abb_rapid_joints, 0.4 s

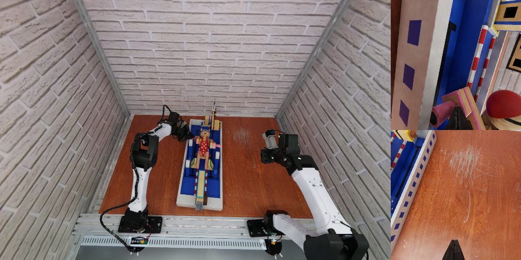R joints -4 61 57 -46 -6 -7, 296 -286 212, 63 11 -77, 17 -98 0, 0. L joints -13 132 100 -28 44 -41, 494 71 68, 19 -75 -63, 19 -60 77, 0. Camera -118 50 890, 63 1 -78, 2 -100 1
T_ROB_R: MoveAbsJ [-3.6,60.7,57.0,-46.0,-5.8,-7.1], vmax, fine, tool0;
T_ROB_R: g_MoveTo 0.0;
T_ROB_L: MoveAbsJ [-13.2,132.0,100.4,-28.2,43.7,-41.0], vmax, fine, tool0;
T_ROB_L: g_MoveTo 0.0;

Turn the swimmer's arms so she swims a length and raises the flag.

T_ROB_L: MoveAbsJ [-11.0,131.6,99.6,-26.2,50.9,-39.6], vmax, fine, tool0;
